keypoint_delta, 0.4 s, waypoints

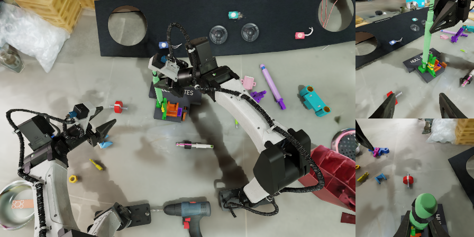R -66 595 320, -85 51 14, 17 0 99, 22. L -228 605 205, 64 34 69, 73 1 -68, 59. Camera 829, 0 95 31, 100 0 0

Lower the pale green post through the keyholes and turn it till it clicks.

R500514502504499520497500477 L500500500504499497498500503
